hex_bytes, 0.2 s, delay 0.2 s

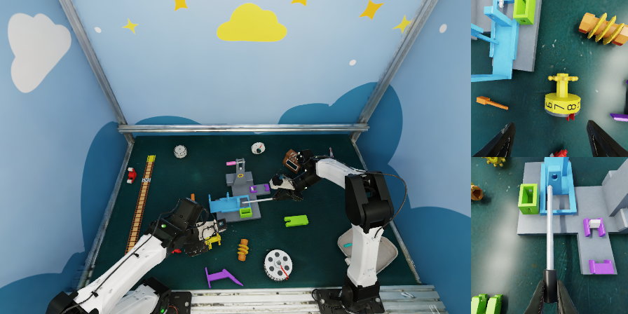R 186 851 480, -67 73 -12, -14 4 99, 14. L -100 804 307, 29 89 34, 28 27 -92, 78. Camera 906, 1 78 63, 100 -2 0

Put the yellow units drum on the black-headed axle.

7FA8078058008057F8FFF8038328158107CF83822B
